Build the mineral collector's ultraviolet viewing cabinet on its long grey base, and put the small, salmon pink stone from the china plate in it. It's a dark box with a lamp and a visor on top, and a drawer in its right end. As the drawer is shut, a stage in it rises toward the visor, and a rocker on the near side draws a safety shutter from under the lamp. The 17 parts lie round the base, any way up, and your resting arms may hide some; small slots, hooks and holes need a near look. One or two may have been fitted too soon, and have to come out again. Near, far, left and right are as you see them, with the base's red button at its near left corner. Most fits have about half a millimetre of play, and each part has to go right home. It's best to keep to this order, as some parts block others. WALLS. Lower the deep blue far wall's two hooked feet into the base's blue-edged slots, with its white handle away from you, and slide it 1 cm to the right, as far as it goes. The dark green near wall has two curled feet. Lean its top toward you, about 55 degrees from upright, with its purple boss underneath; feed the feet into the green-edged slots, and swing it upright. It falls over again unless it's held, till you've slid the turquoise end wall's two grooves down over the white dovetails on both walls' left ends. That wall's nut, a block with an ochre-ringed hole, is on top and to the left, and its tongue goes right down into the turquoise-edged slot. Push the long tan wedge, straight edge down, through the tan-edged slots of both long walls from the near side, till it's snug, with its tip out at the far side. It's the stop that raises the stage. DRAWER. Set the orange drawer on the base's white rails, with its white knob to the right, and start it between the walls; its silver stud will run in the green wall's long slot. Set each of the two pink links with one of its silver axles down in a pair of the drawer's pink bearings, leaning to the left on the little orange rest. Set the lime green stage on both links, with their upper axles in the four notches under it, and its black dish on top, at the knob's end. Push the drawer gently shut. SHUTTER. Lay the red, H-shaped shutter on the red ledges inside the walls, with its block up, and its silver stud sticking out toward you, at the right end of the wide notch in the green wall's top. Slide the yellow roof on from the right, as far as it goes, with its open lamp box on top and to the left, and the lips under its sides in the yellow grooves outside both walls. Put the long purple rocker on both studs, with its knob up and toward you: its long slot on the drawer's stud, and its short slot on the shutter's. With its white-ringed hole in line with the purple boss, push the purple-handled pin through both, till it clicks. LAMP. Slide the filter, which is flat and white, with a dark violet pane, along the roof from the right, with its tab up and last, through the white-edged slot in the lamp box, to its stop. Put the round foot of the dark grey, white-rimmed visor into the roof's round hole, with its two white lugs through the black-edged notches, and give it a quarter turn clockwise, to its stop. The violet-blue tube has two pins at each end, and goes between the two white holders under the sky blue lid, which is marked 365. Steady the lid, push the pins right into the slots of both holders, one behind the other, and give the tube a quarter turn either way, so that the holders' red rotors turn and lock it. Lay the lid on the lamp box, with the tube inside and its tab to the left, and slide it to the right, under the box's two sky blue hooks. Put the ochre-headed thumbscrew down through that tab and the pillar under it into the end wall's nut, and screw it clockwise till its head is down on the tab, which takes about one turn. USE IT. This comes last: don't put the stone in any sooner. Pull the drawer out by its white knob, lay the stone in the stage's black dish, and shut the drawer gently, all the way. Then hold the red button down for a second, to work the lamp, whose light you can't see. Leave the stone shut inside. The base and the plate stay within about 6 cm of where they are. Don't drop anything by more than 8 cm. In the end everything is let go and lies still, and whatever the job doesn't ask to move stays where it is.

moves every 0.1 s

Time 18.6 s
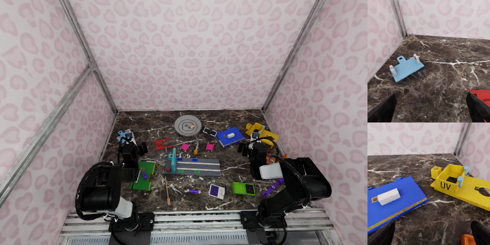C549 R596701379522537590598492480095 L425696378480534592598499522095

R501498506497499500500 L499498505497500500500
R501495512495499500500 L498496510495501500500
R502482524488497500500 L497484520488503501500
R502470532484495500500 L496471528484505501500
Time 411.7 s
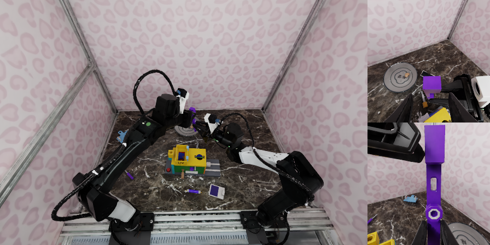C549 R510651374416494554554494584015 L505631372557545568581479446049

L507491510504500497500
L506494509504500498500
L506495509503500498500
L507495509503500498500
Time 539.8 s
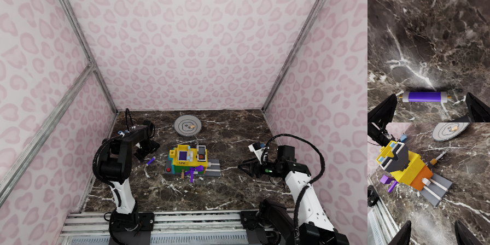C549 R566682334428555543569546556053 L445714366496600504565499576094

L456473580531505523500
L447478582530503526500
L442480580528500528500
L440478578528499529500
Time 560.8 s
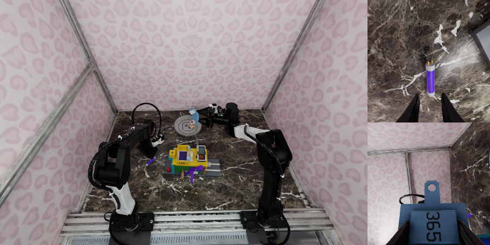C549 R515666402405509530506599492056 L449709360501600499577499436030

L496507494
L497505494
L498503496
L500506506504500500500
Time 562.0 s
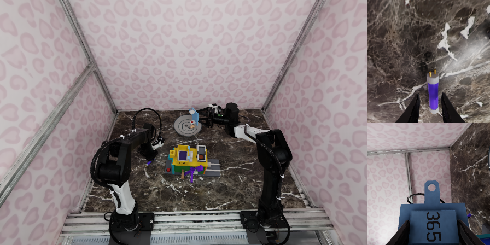C549 R515666402405509530506599492056 L448717360501600502576500435030

L499513496
L499513494498500501500
L499514492
L499511493
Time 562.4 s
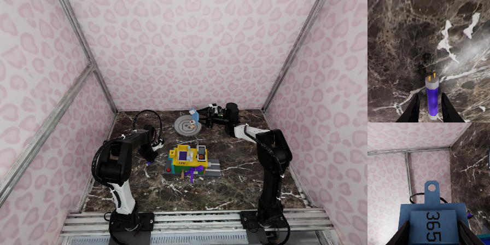C549 R515666402405509530506599492056 L448719360501600501576500435030

L499509494
L500506496
L500506497
L500505497
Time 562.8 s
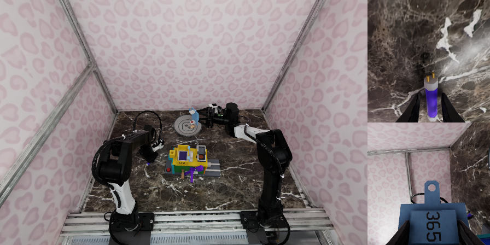C549 R515666402405509530506599492056 L448720359501600500576500435030

L499505496
L500504497
L500503498
hold
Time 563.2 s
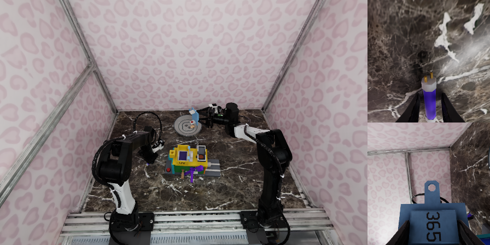C549 R515666402405509530506599492056 L448721358501600500576499435030

hold
hold
L499501499
L499501499
L499501499
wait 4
L500501499499500501469
L499501499499500501469
L500501499499500500487
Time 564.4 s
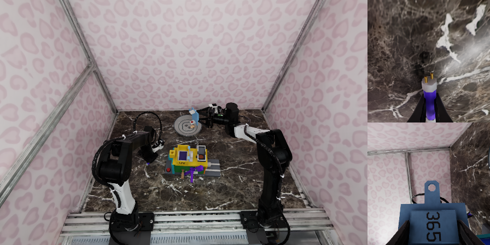C549 R515666402405509530506599492056 L447721359500600500576500435013

L499501498499500500487
L500501498499500500487
L500501498
L500501498
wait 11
R505512496491499494490 L499492488494500501490
R511525492482497489490 L497483478490500501490
R522504492482497486490 L496468476489500502490
R532478492485497487490 L495453481492499502490
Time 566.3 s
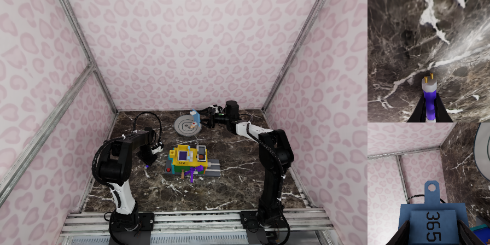C549 R517669402406518528514598482056 L447720353499600491576495435013

R539450484490498489490 L496432520513495508490
R541436474493497491490 L495416553533491514490
R538438459492496492490 L515406558547492515490
R536446451490495493490 L535404549552495513490
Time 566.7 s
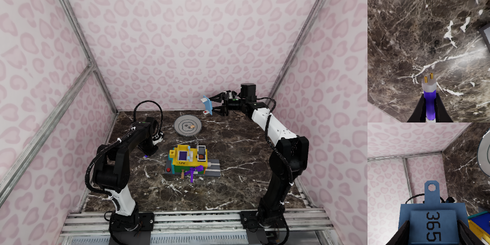C549 R532641400409527532523596484056 L449700361487599510576516438013

R532456443488495494490 L549405533553496506490
R530460439488495496490 L552404528554495500490
R525463439491495497490 L552402527554492491490
R521462441494496499490 L554400525553491484490
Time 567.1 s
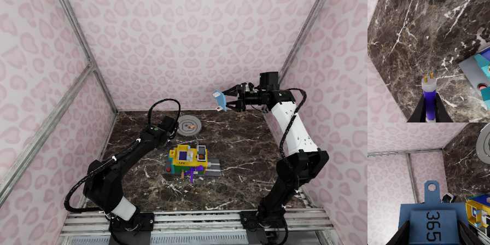C549 R543622385411532532528595484056 L468680364485586549572544446013

R515469450496496500490 L558402524549491477490
R511475459497497501490 L562400524547492471490
R506486473497497501490 L564398524544491466490
R503495483496497501490 L564396522542491463490
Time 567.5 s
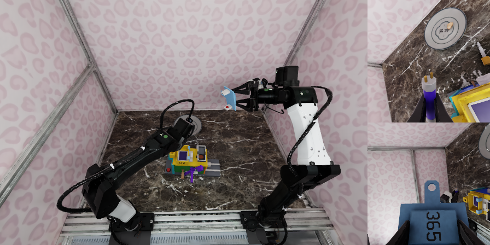C549 R548610375412532535530595488056 L486666367496569572578547459013

R500503491495496502490 L563396516538491459490
R499506495494496502490 L563401510535491458490
R498508497494497502490 L560403501531492455490
R497507498495497502490 L558401493529493452490
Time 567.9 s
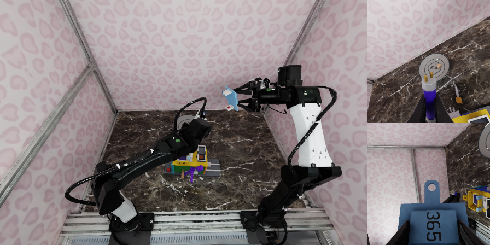C549 R548609372412532534530595489056 L511646368514544589591530471013

R497509500495497503490 L553399484526493449490
R497509500495497503490 L549398478523494447490
R498509500495497502490 L543404472519496448490
R499505500497498502490 L536411468515497451490
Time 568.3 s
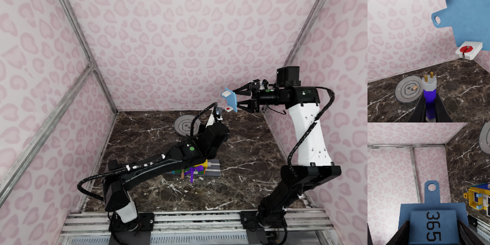C549 R548610372411532532529595487056 L532629359527522594596502472013

R499503501 L526423469511498458490
R500503502 L519431472508499463490
R500504503 L508442480506499470490
R500504504 L501450486505499476490
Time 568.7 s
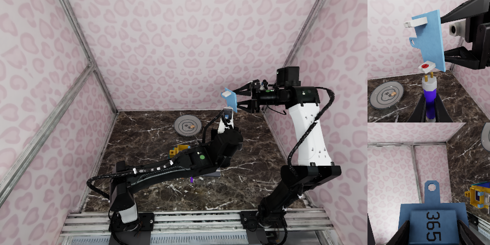C549 R547610371410531530528595486056 L542620351533511594594483469013

R500504504 L494456493505498480490
R500503503 L491459496504498483490
R500502502 L490461498504498484490
R500501502 L489462498504498485490
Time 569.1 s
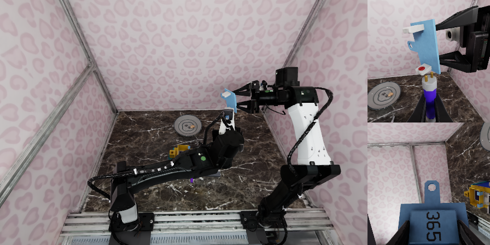C549 R547611372410531530528595485056 L543619350533510594593480469013

L490462498504498485490
L490463498504498485490
L490466498503498486490
L491473498502499489490
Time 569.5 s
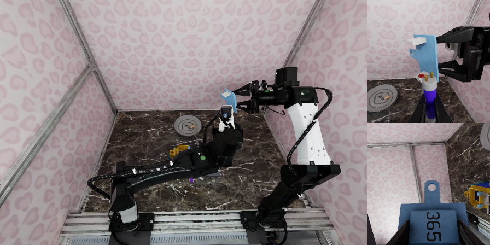C549 R547611372410531530528595485056 L542614350532505595592473470013

L493481498502500493490
L494488498501500496490
L495492498
L497496499
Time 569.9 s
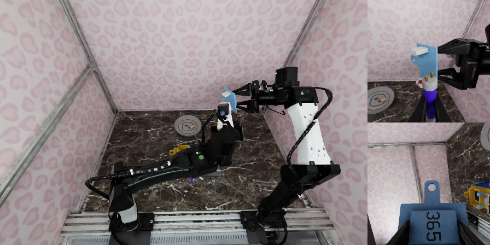C549 R547611372410531530528595485056 L541610350532502595590469470013

hold
hold
L501502500
hold
L501502500
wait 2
L500502500
L500502500
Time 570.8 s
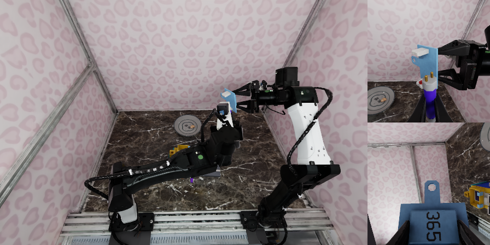C549 R547611372410531530528595485056 L541610349532502595590469470013

hold
hold
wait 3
L501501505500502500490
L502501511500504499490
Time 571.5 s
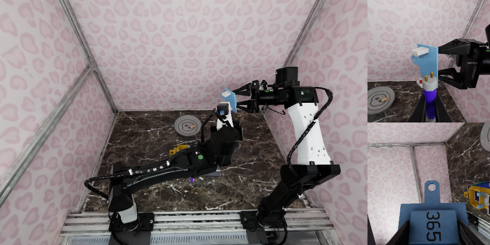C549 R548611372410531530528595486056 L541610349533502595590469470013

L500502517500504499490
L498504523
L496505526
L497507525
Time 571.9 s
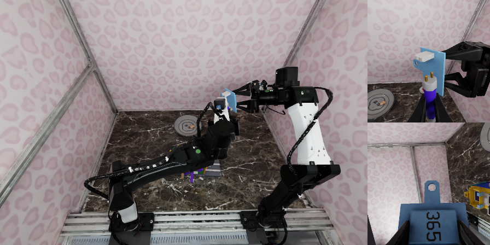C549 R548611372410531530528595486056 L539610356534502594590469469013

L500506517
L500508515499502500490
L501509514
L499509515499500500490
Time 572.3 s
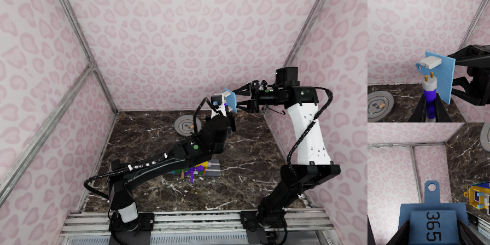C549 R548611372410531530528595486056 L538610360534502594589468468013

L499510515
L501510513
L503510513
L503511513500500501490
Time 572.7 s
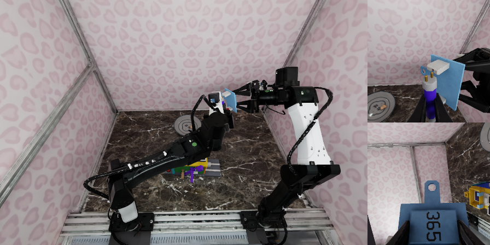C549 R548611372410531530528595486056 L536610363533502594589467469013

L504511512
L505511511
L506511512499500501490
L506511511
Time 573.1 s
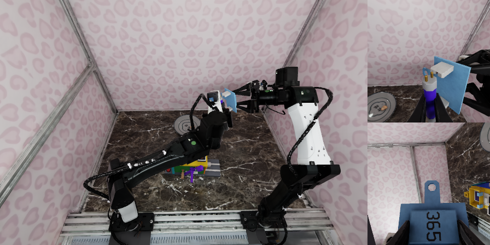C549 R548611372410531530528595486056 L535610364533502595590467470013

L507511510
L508511508
L508511508
L508511508
L508512508
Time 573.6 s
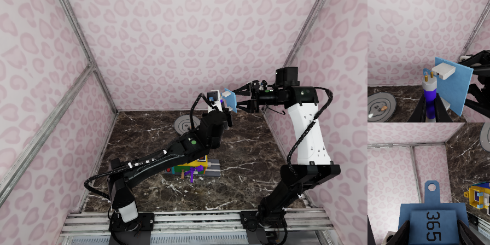C549 R548611372410531530528595486056 L536611365532502595590467470013

L507511507
L504506504
hold
L499498500
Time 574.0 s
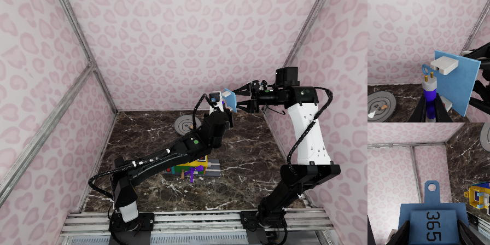C549 R548611372410531530528595486056 L537613367533504594590469470013

L499497500
L499497500
L499498500
L499498500
